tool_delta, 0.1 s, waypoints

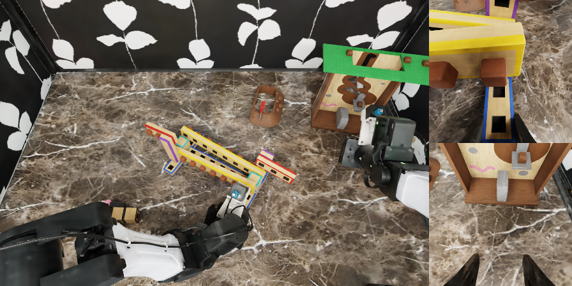R 357 622 372, 12 71 69, 98 1 -19, 49. L 60 683 229, 47 56 68, 85 -7 -53, 31. Camera 712, -1 85 53, 100 1 0

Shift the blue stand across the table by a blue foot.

R500500500499500500500 L507483526522500491469
